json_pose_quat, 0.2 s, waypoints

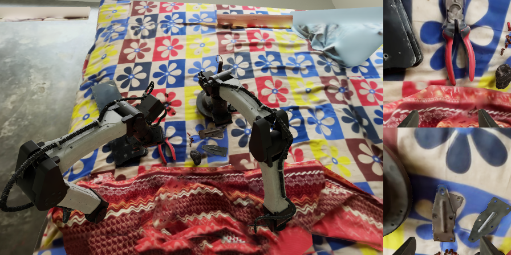R 377 -124 103, 7 -17 -98, -96 -28 -2, 65. L 238 137 134, 17 -13 -98, 26 -95 17, 61. Camera -145 -6 864, 54 0 -84, 4 -100 2
{"right": {"position": [0.377, -0.124, 0.103], "rotation": [0.047, 0.797, -0.597, 0.078], "gripper": 0.065}, "left": {"position": [0.238, 0.137, 0.134], "rotation": [0.075, 0.985, 0.138, 0.078], "gripper": 0.061}}

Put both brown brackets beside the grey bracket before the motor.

{"right": {"position": [0.360, -0.147, 0.132], "rotation": [0.057, 0.803, -0.589, 0.073], "gripper": 0.066}, "left": {"gripper": 0.062}}
